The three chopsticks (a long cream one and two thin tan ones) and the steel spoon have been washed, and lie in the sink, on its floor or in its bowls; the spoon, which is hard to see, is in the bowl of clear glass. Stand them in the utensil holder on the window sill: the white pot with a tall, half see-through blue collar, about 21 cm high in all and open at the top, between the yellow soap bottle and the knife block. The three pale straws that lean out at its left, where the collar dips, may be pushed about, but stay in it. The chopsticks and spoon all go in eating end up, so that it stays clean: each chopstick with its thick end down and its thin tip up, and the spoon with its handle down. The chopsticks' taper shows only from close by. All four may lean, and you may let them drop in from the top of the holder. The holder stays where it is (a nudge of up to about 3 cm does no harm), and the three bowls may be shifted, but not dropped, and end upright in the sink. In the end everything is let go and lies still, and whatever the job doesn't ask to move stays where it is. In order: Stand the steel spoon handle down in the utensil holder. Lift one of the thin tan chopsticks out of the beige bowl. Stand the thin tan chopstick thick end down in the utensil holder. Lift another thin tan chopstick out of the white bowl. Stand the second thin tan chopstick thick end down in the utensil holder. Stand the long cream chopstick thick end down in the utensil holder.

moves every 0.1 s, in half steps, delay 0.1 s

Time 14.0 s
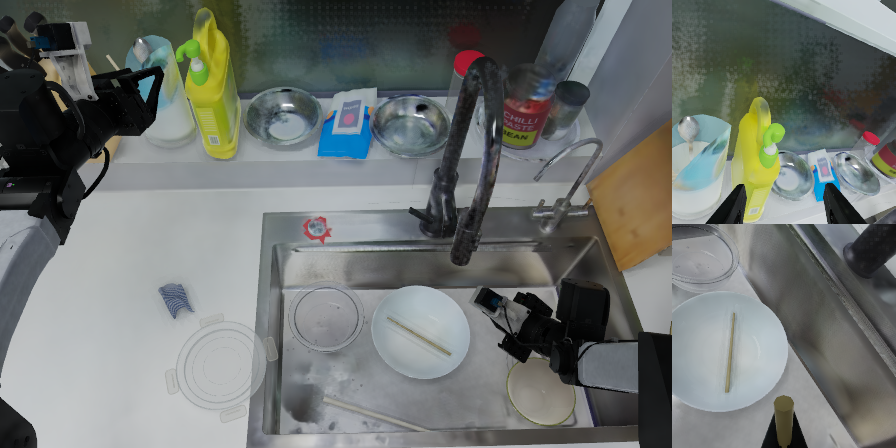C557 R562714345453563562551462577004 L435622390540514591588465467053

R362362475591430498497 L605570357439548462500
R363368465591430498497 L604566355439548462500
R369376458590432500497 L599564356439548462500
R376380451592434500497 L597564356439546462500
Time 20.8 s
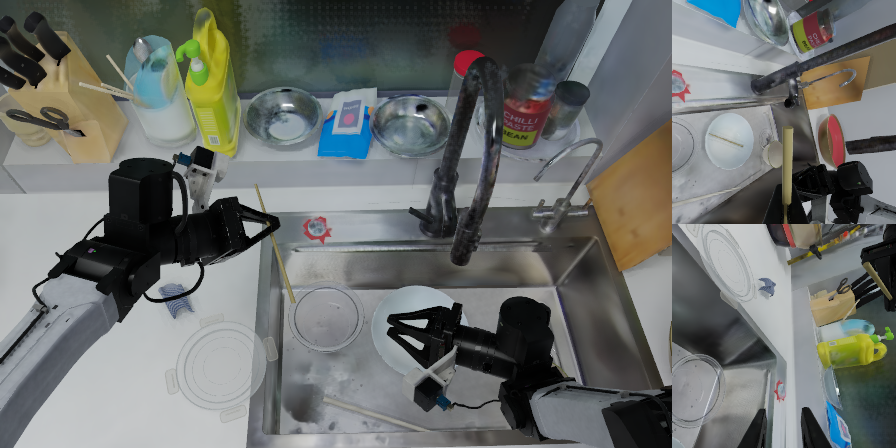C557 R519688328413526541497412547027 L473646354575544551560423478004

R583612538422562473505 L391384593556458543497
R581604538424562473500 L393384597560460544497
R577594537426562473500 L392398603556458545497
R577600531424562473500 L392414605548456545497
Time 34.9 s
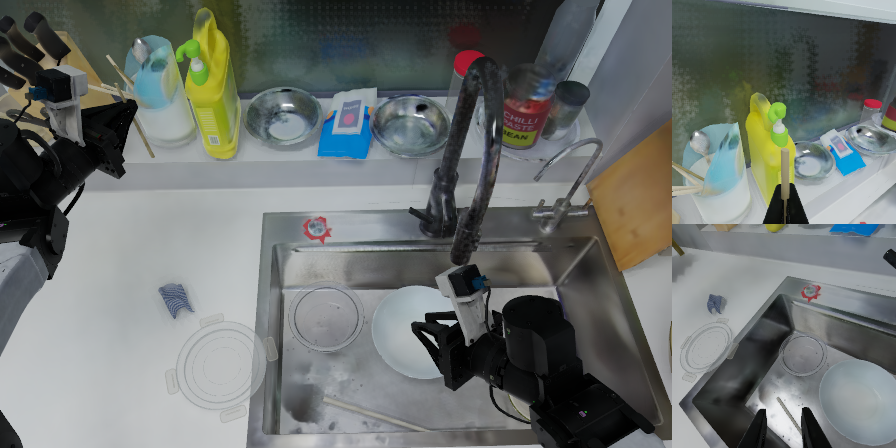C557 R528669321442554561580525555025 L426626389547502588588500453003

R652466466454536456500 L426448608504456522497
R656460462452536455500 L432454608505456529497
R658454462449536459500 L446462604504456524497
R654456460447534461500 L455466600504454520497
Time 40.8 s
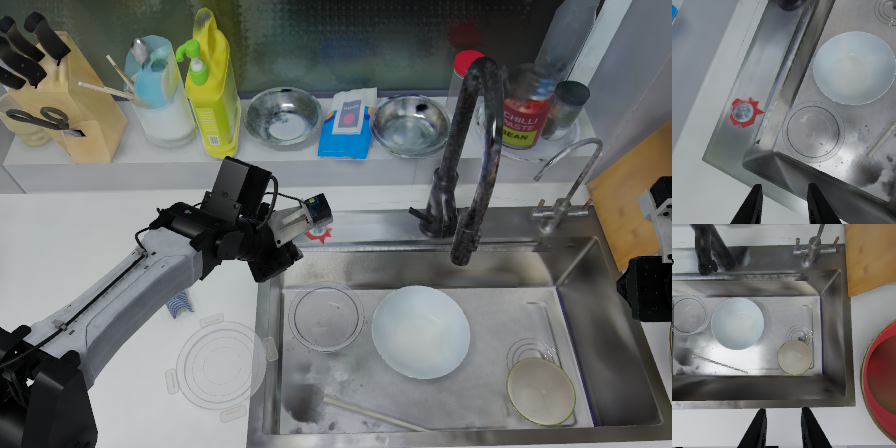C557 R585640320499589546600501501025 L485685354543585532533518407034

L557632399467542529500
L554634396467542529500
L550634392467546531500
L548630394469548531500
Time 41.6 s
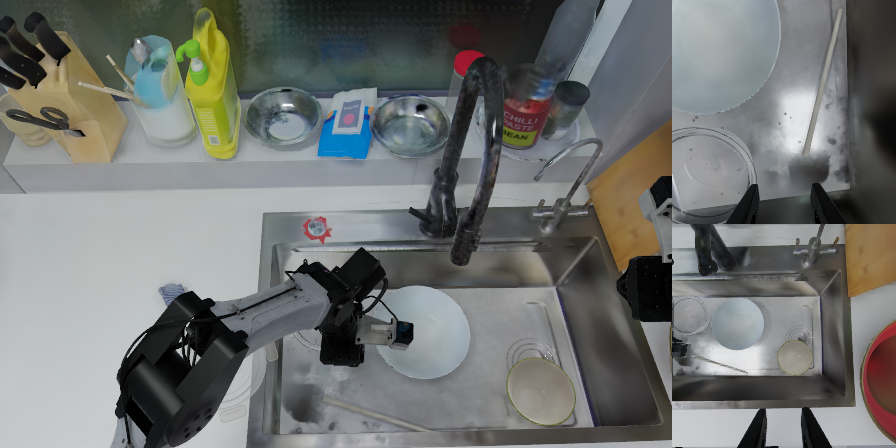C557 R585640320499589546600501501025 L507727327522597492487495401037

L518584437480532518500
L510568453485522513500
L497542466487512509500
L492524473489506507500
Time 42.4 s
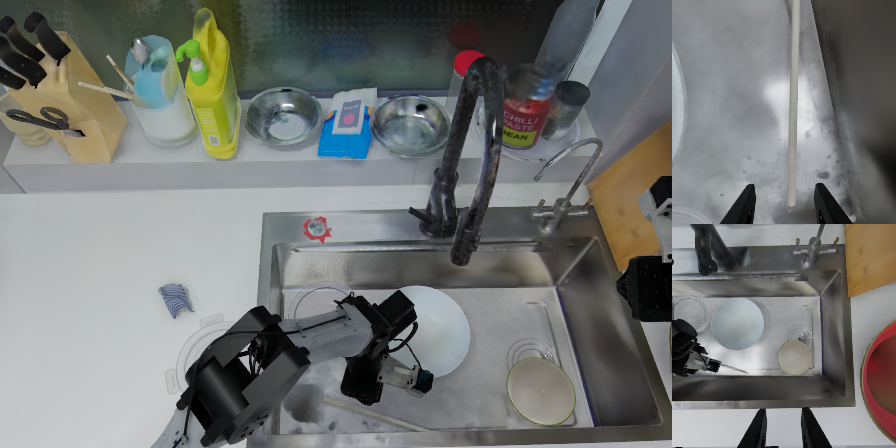C557 R585640320499589546600501501025 L513746318512598482471486405041

L491496485492502503500
L491496483492504503500
L490496483492504503500
L491496485492502503500
L495498488494502501500
L499498492
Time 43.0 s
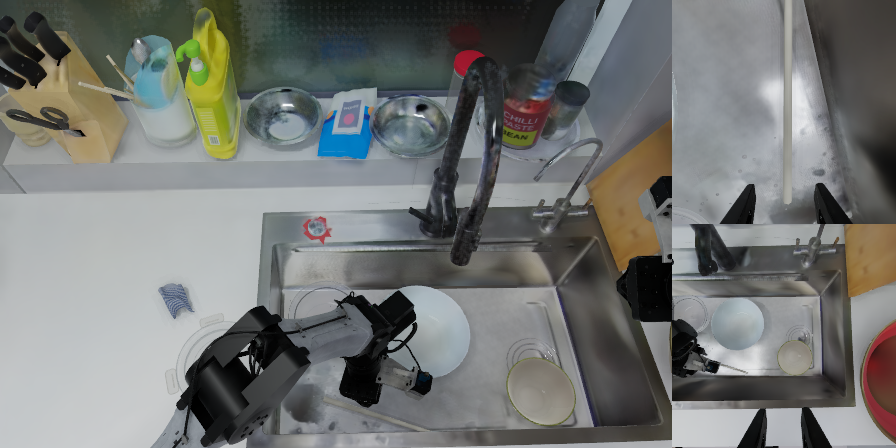C557 R585640320499589546600501501025 L512745316510597480471484406041

L498500496
hold
hold
hold
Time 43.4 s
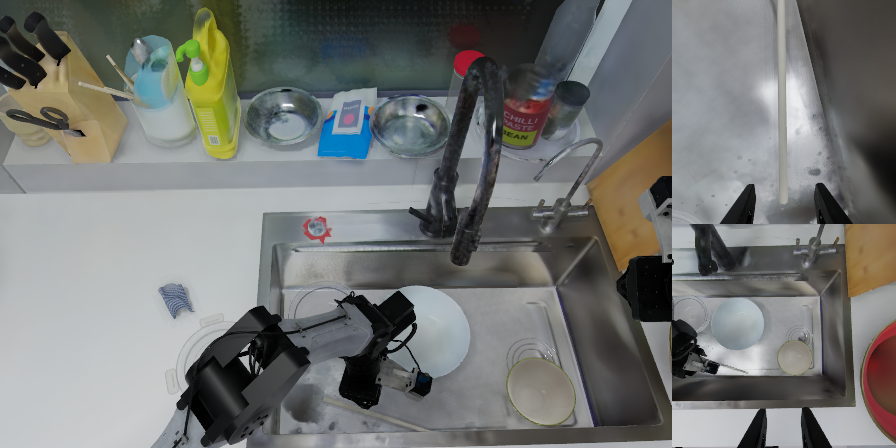C557 R585640320499589546600501501025 L512745316510597478470482406041

hold
L506516505502498498500
L509532507505498494500
L510562503504496496500
L506584497504496496500
L501580488502496500500
L499566486
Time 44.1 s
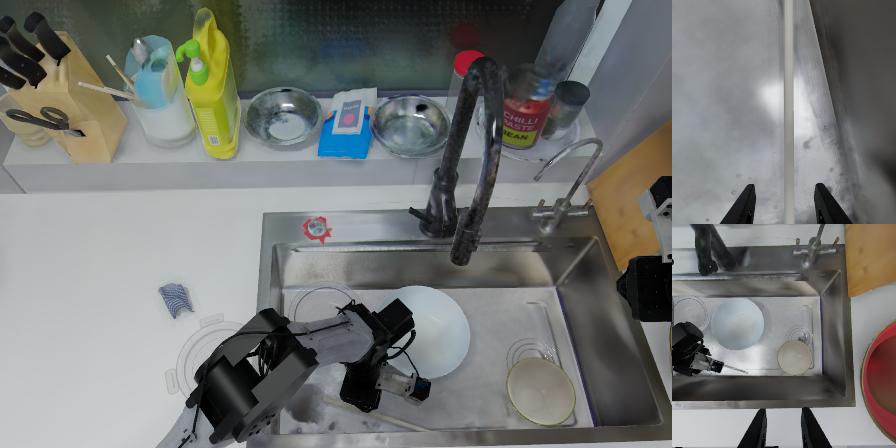C557 R585640320499589546600501501025 L512756314510597478470482406041

L503540494502496500500
L506526501
L506520503
L506520503
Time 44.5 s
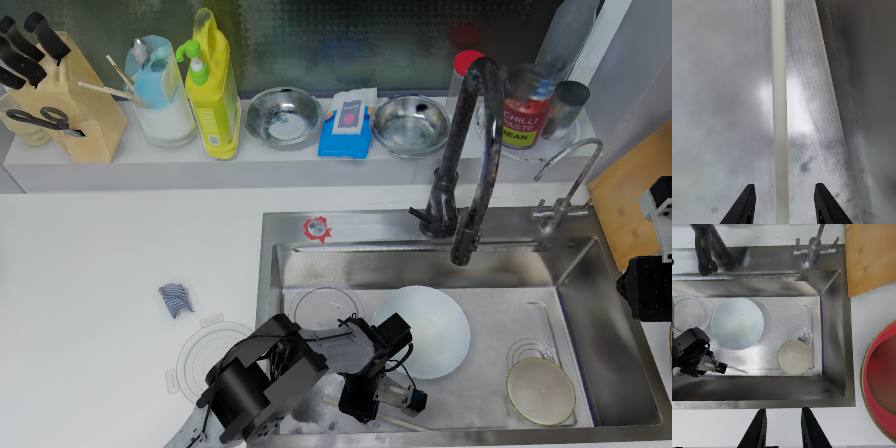C557 R585640320499589546600501501025 L511761313510597478470482407041

L506516503
L508516503
L506514503
L506516503
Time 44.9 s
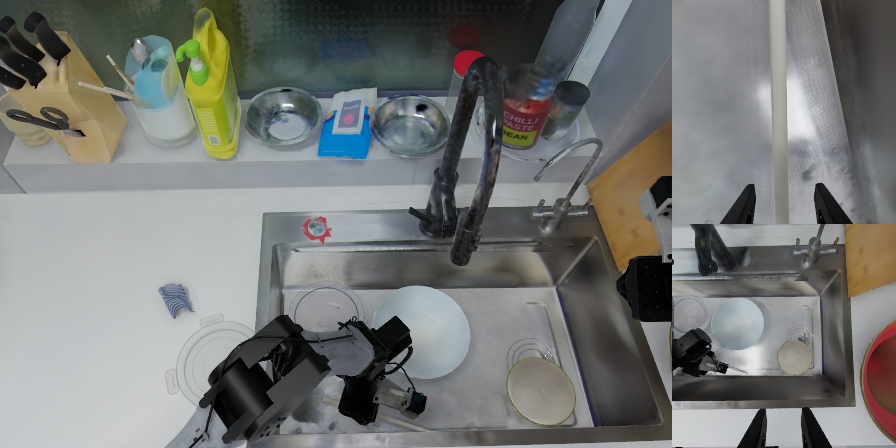C557 R585640320499589546600501501025 L511763312510597478470482406041

L506518503
L506520501
L506522501502498500479
L506520501502498500479
L502520498502498500488
L497518494
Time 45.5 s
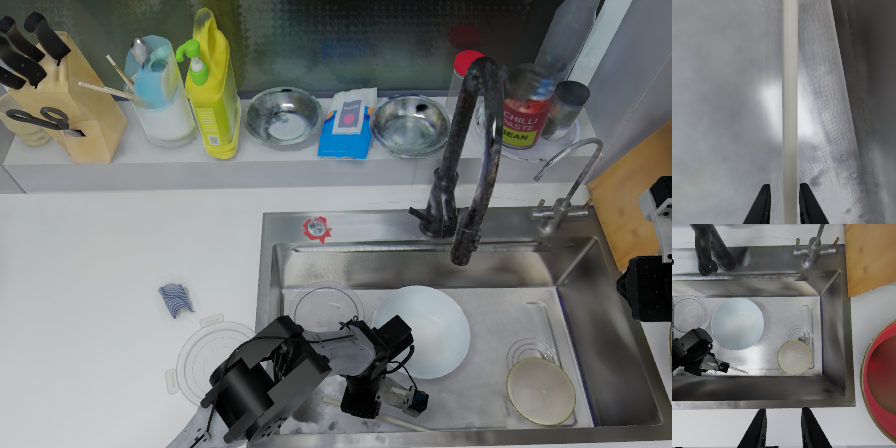C557 R585640320499589546600501501025 L513763313511597479470483406021

L495518491
L495516493
L495516493500498502479
L493516491500498502479
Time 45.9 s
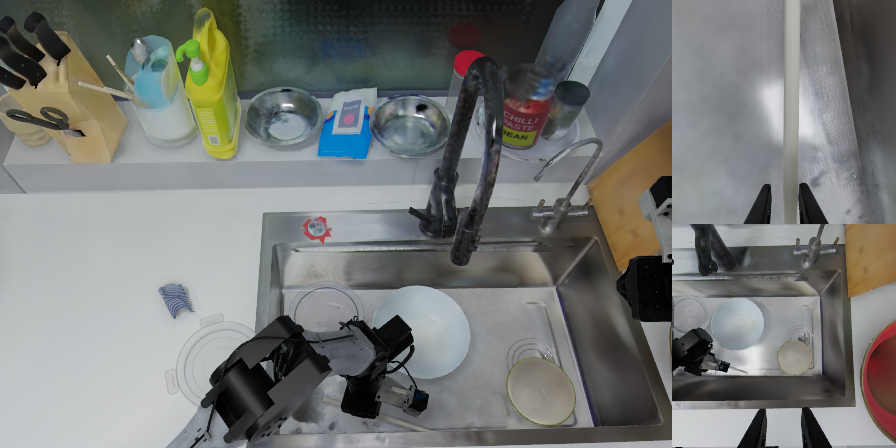C557 R585640320499589546600501501025 L513764314512597480471484406009

L491514489498500504492
L489514489498500504492
L489514489498500504492
L485492489495498506492
L481468486493498509492
L482426496496494504492
L485382509498490500492
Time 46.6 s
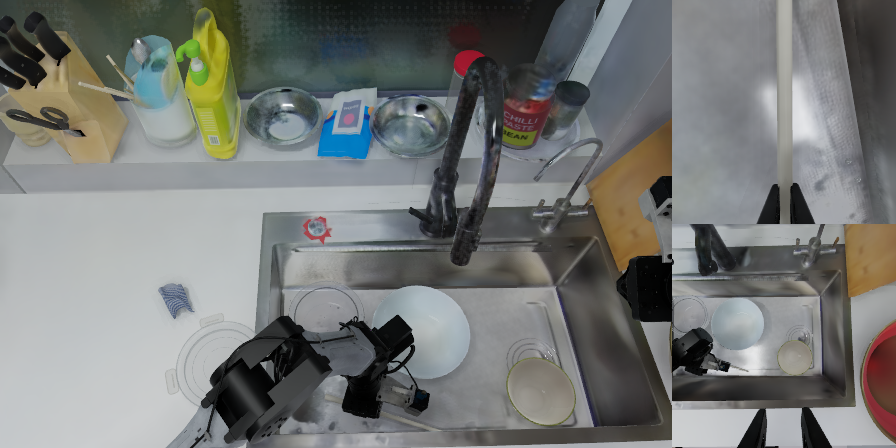C557 R585640320499589546600501501025 L513763313511597479471483406009

L496330540509482487492
L523286578521474470492
L525268603530466457492
L514272614533458451492
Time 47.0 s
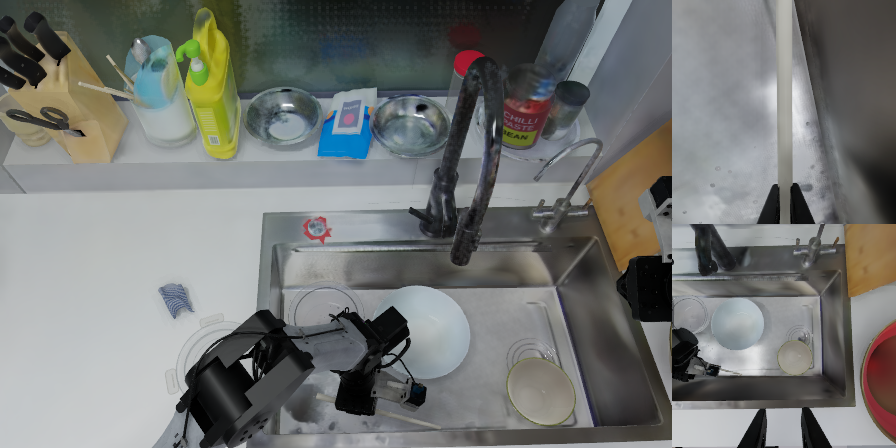C557 R585640320499589546600501501025 L511742315518597483478487403009

L490288610531454451492
L481298603529452450492
L473300600529454450492
L469294600531454449492
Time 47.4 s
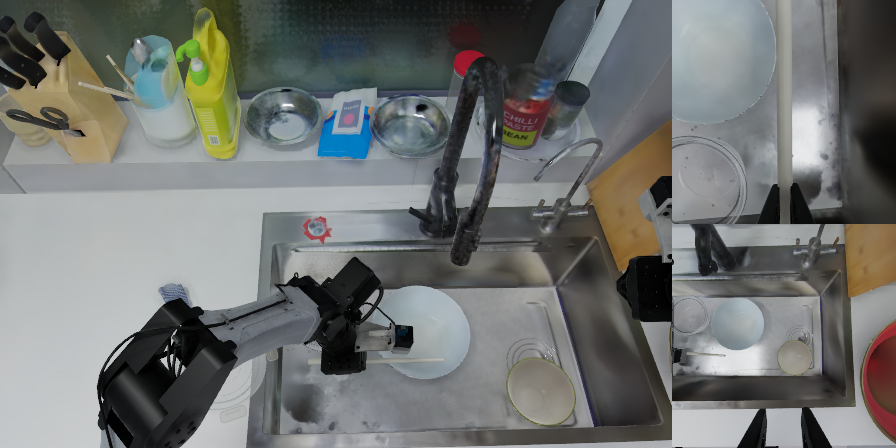C557 R585640320499589546600501501025 L507720327536593498497499400009

L465290601533454449492
L459288601535454449492
L455286602539456447492
L449286602541456447492
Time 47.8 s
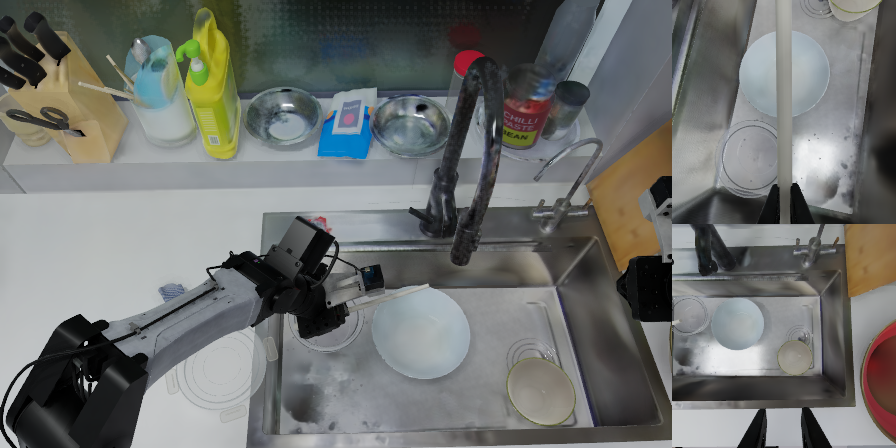C557 R585640320499589546600501501025 L499693341553582522524511404009

L446282606547456444492
L444276607553458443492
L436274607557456443492
L428272604561456443492
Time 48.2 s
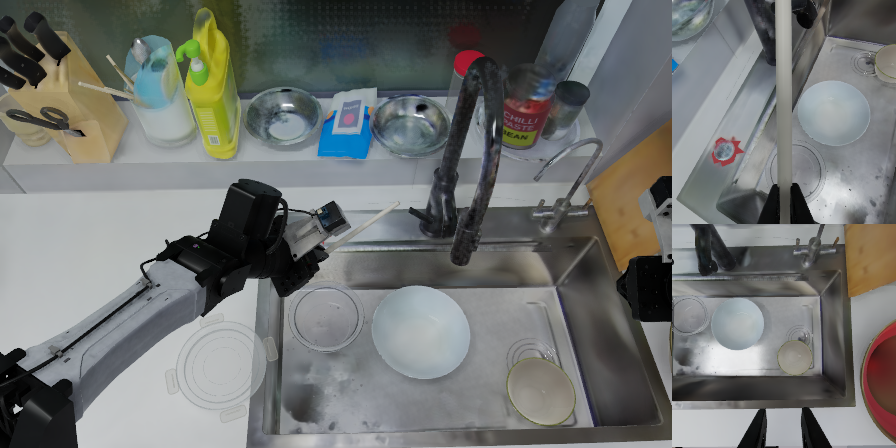C557 R585640320499589546600501501025 L491670356562563548548519414009

L417276599557452443492
L405278592555450445492
L388292584543442446492
L374300577533438447492
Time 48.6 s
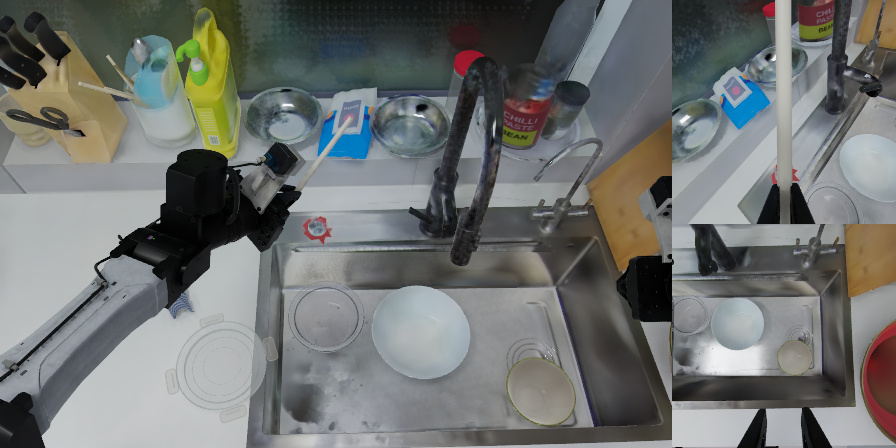C557 R585640320499589546600501501025 L481653369560542568567519428009

L357304571521432448492
L345300566515426447492
L339300570519428449492
L339318574518430455492
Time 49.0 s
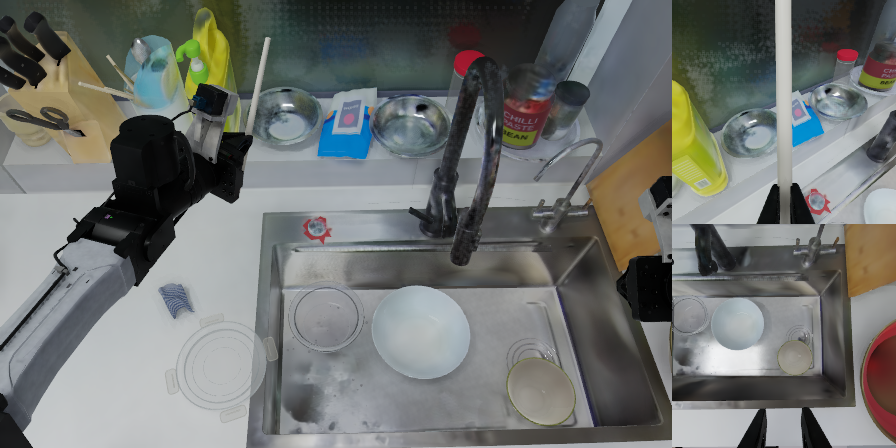C557 R585640320499589546600501501025 L464636381544529585588503453009

L347338590529440465492
L356356605537446473492
L363374612547454486492
L367368612561458495492
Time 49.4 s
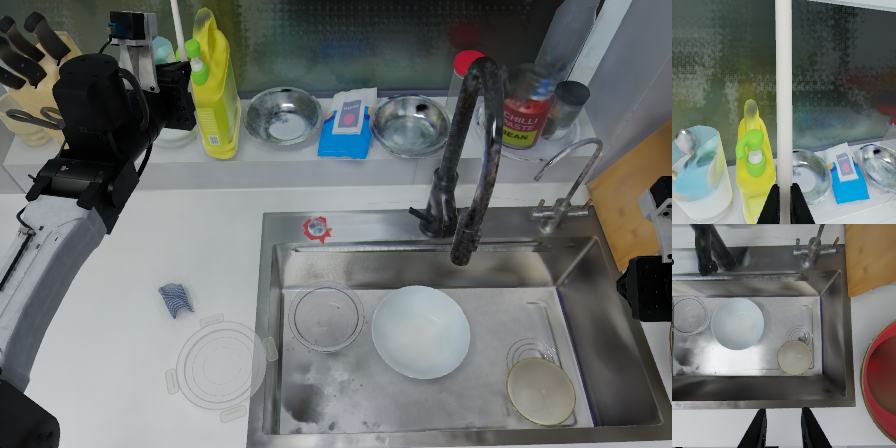C557 R585640320499589546600501501025 L444619399523517596597491478009

L374368601570464502492
L380368587576468509492
L396382561569472512492
L408392540563476514492
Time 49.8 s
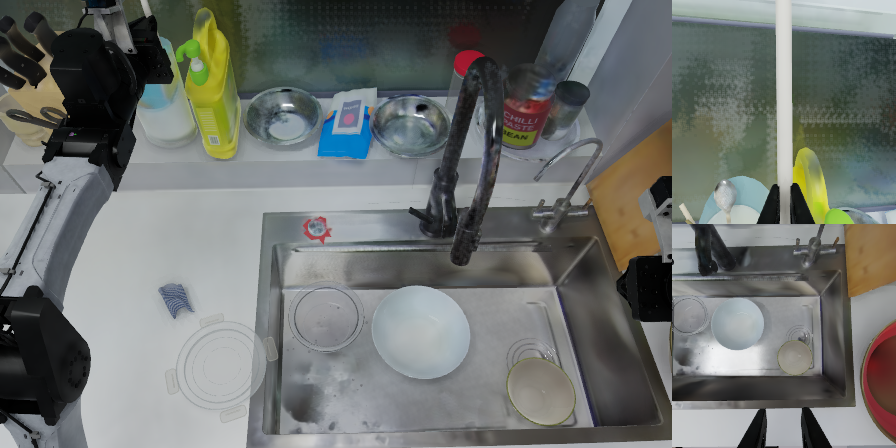C557 R585640320499589546600501501025 L427618423508495600600495492009

L430402516549480511492
L444408501539484508492
L451406486532486507492
L456406476528488505492
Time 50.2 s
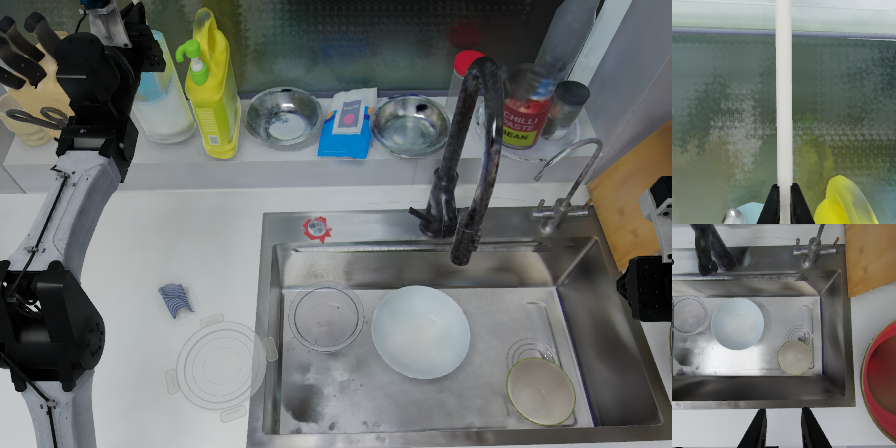C557 R585640320499589546600501501025 L424618429506485599600498494009

L456408474526488504492
L458410474526488504492
L458410474524488504492
L460412474524488504492
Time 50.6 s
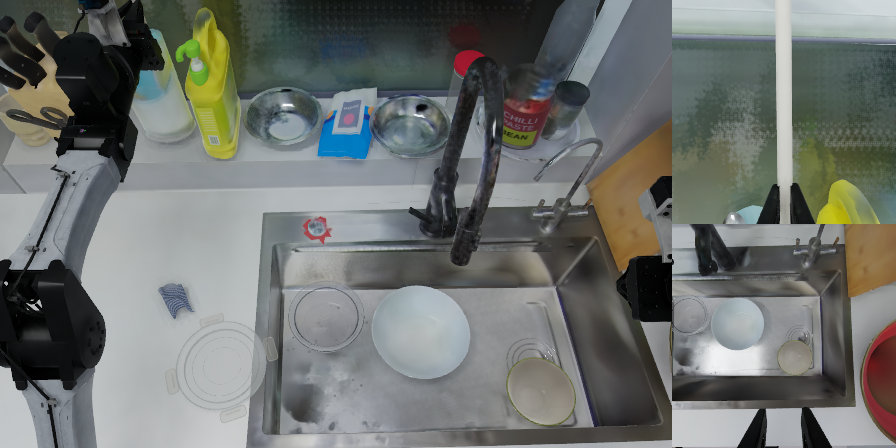C557 R585640320499589546600501501025 L423617429505484599600499495009

L462420474522488504492
L474438480516492501492
L490456483510496501492
L501464484506498501492
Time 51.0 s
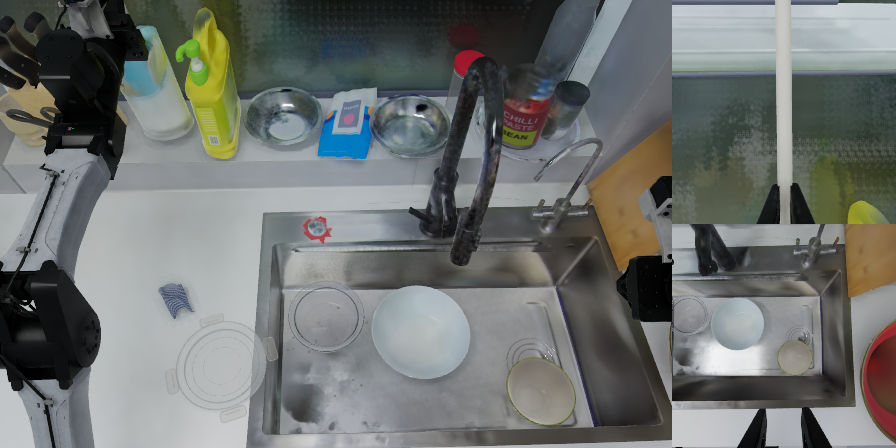C557 R585640320499589546600501501025 L417611428500476597600500500009

L507470487
L507476489
L509486493
L508496499
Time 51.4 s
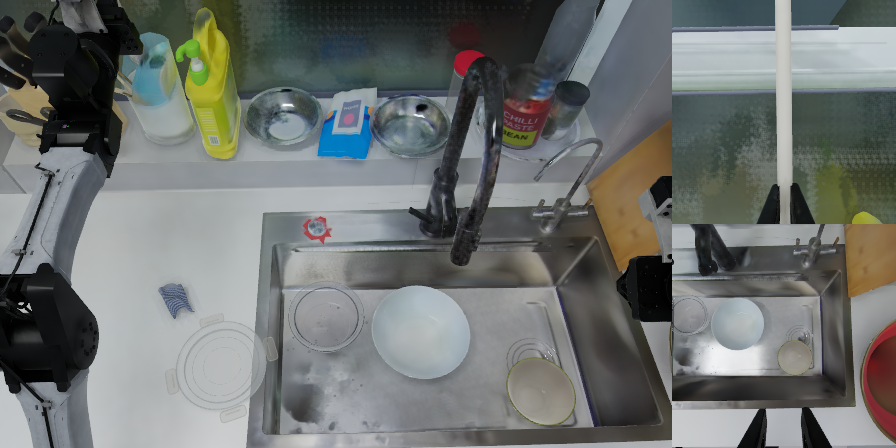C557 R585640320499589546600501501025 L417606426499474596600501501009

L506506503
L504510504
L504512504
L504512504
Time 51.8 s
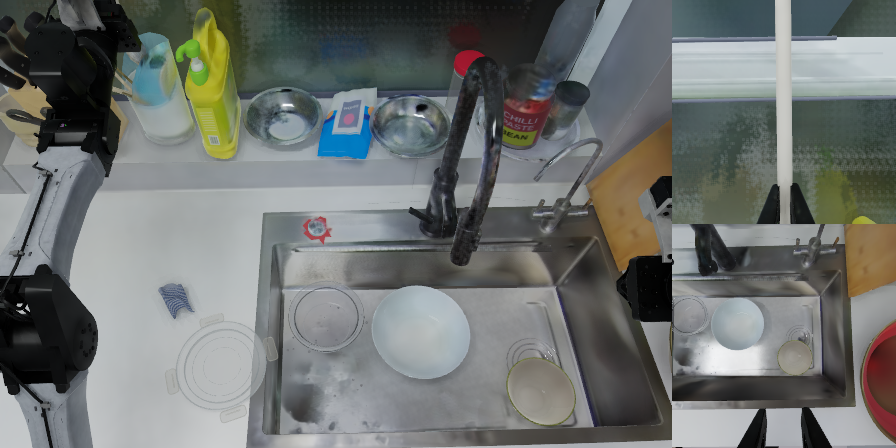C557 R585640320499589546600501501025 L417606426499473596600501501009

L502512504
L502512504
L502512504
L502510504
L500510504
L500508504
L500508502
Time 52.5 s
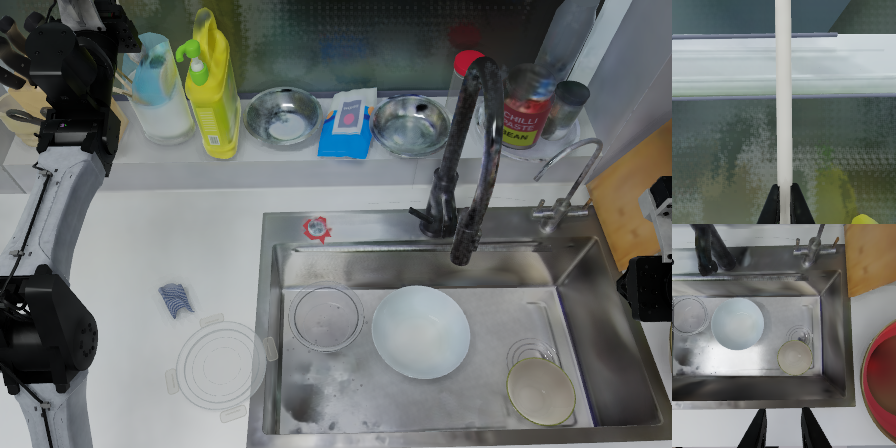C557 R585640320499589546600501501025 L417606426499474597600501501009

L500506502
L499514506502500500492
L499520508506500499492
L498552518
L499584530502502500492
L499602536496502500492
L498610540492500499492
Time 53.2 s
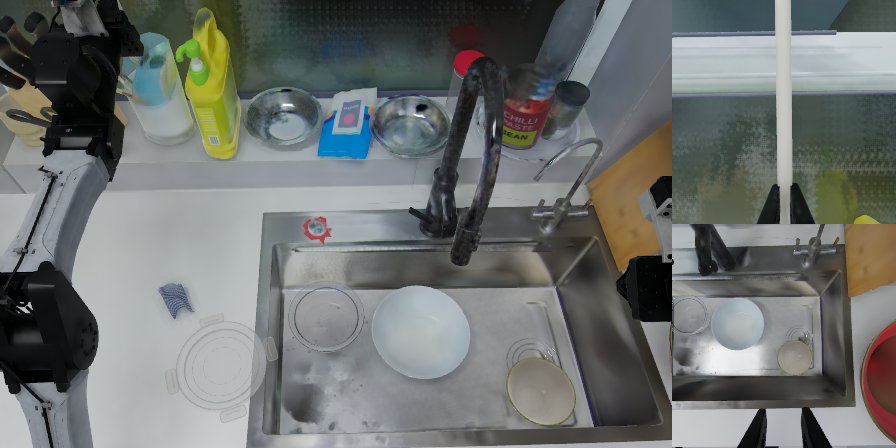C557 R585640320499589546600501501025 L417609427499471596600501501009

L501594532492502499492
L502572524494502499492
L501548516496502500520
L503538512498502500520
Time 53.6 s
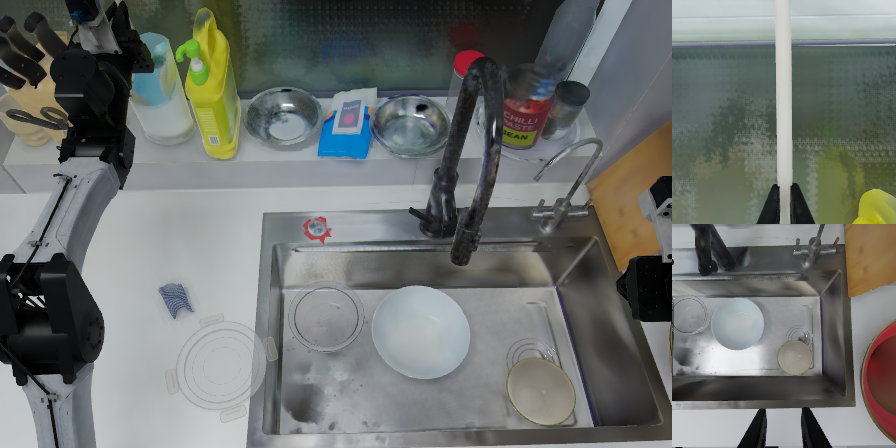C557 R585640320499589546600501501025 L417619430499475597600501501010

L503536512498502500516
L503538512
L501540512
L503540512
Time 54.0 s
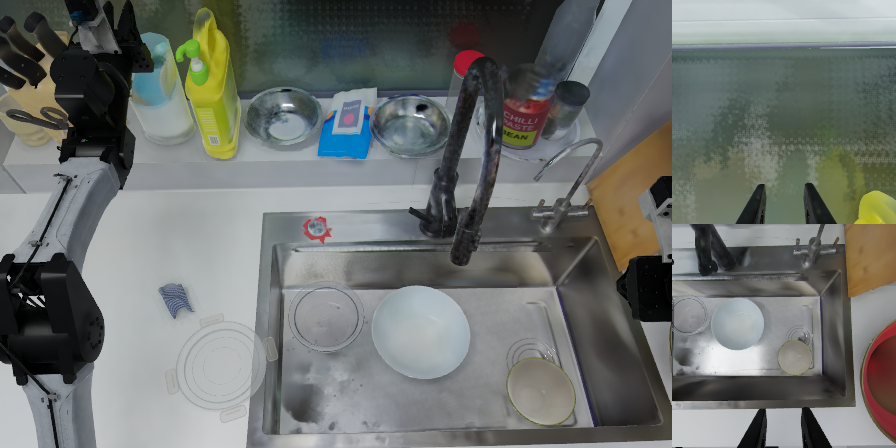C557 R585640320499589546600501501025 L417619430499473596600501501027

L504528496
L504508480
L503480446492500499500
L504432412494500499500
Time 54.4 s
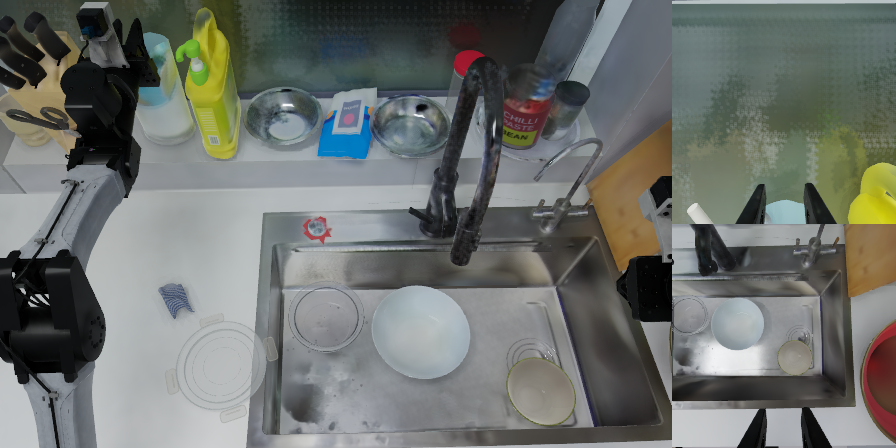C557 R585640320499589546600501501025 L417629431500480598600501501027

L503392378488498499500
L501372359486498501500
L500396347480496500500
L498440341472496499500
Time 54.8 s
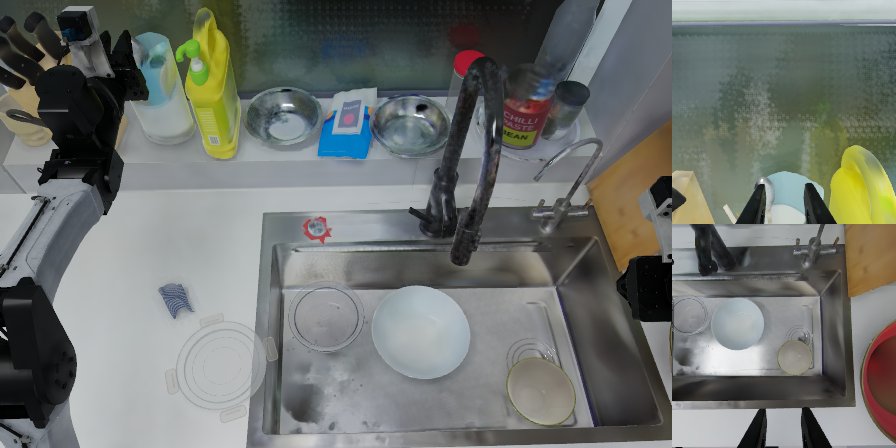C557 R585640320499589546600501501025 L417620414500489599600500501027

L497500357464496501500
L497540375460496500500
L497548403466496501500
L497542421474496500500
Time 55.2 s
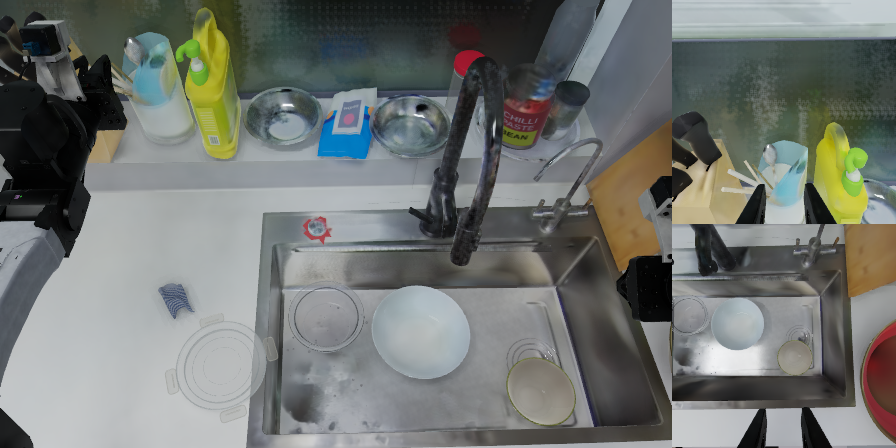C557 R585640320499589546600501501025 L417618391499506600600500501027

L497514444486496501500
L498494456494496501500
L497478468
L498474474
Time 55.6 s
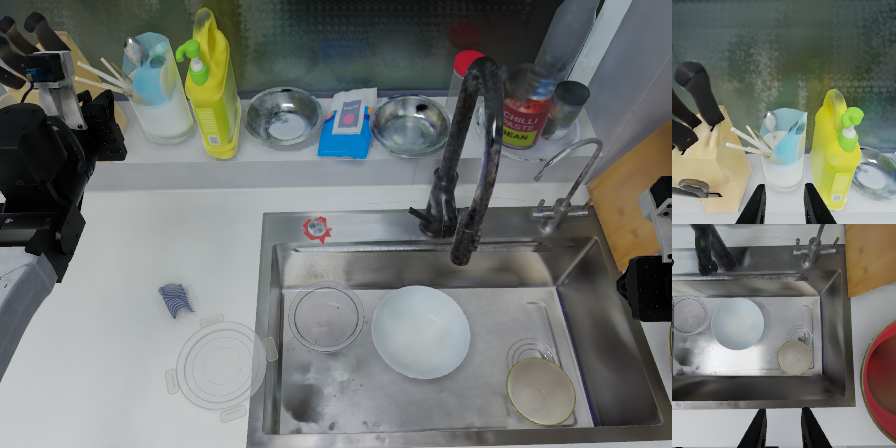C557 R585640320499589546600501501025 L417623386499513599600500501027

L498474478
L498474480
L498474480
L498472480
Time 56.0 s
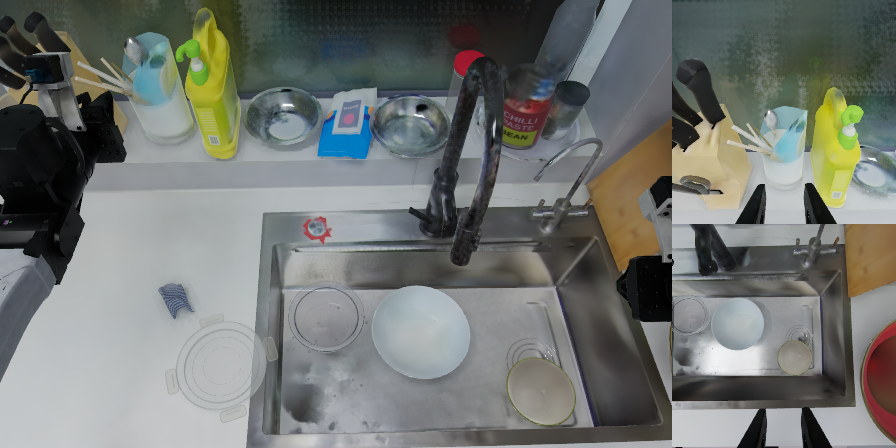C557 R585640320499589546600501501025 L417623385499514599600500501027

L499474484
L501482490
L500496498
L500504502
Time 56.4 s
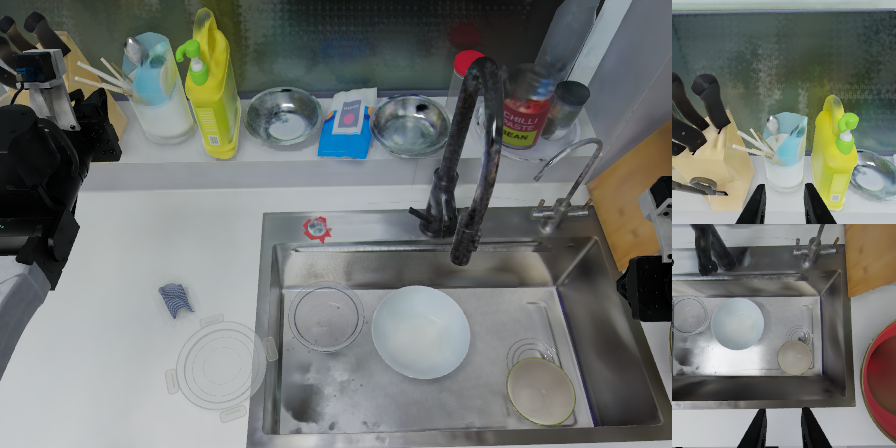C557 R585640320499589546600501501025 L417620383498511599600500502027

L498504502
hold
hold
hold
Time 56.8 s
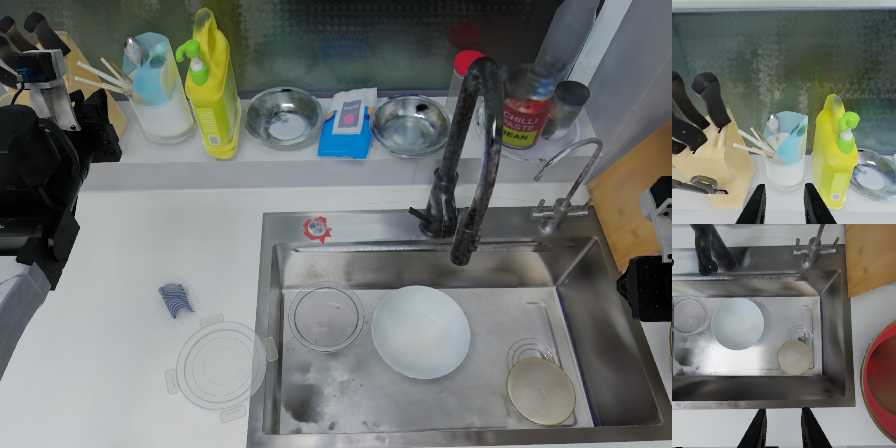C557 R585640320499589546600501501025 L417620383497512599600500503027

hold
hold
hold
hold
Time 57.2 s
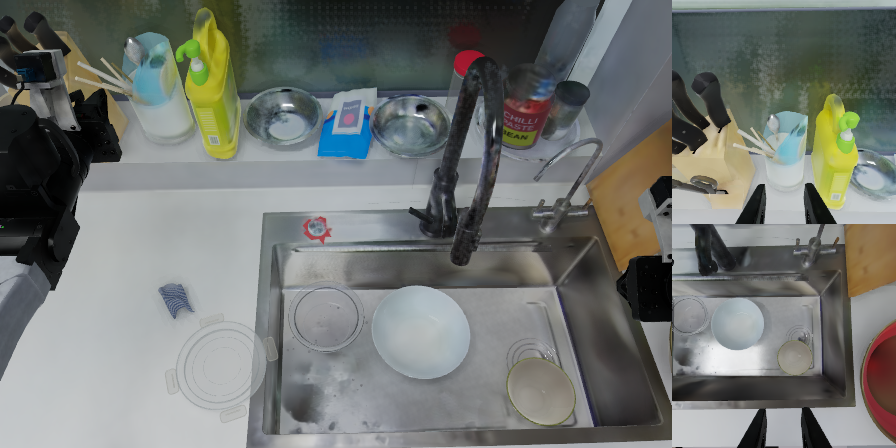C557 R585640320499589546600501501025 L417620383497512599600500503027

hold
hold
hold
hold
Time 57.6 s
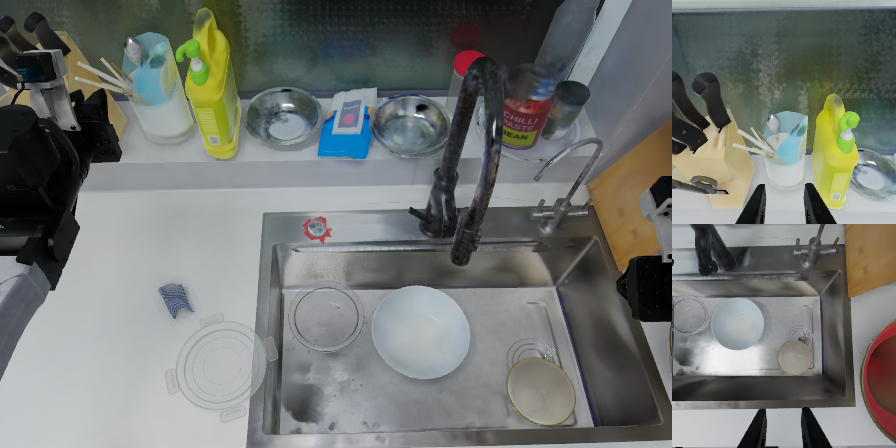C557 R585640320499589546600501501025 L417620383497512599600501502027

hold
hold
hold
hold
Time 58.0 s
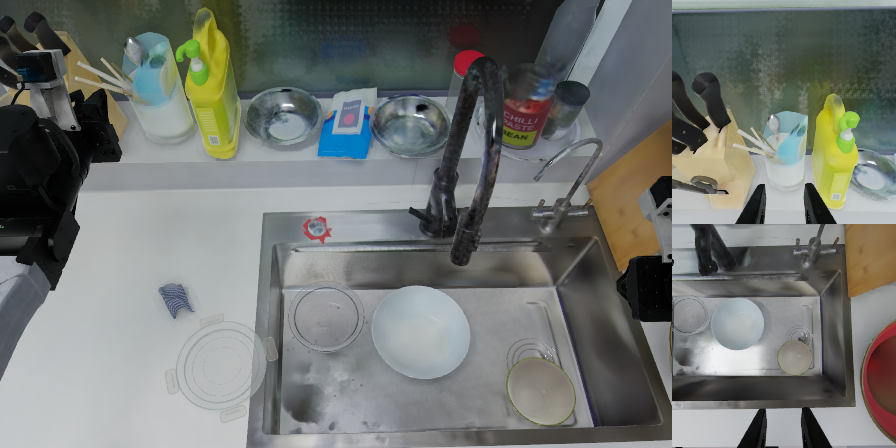C557 R585640320499589546600501501025 L417620383497512599600501502027

done
